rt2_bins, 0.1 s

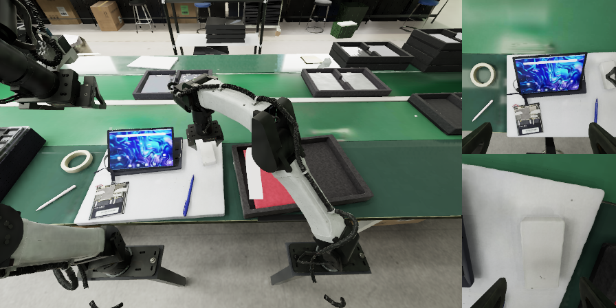R 361 67 80, 9 2 -100, 22 -98 0, 73. L 279 331 324, 49 2 -87, 3 -100 -1, 94. Camera -85 -16 588, 62 -1 -78, -2 -100 0

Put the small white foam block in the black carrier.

0 128 128 123 128 128 128 54 128 128 128 128 128 128 0
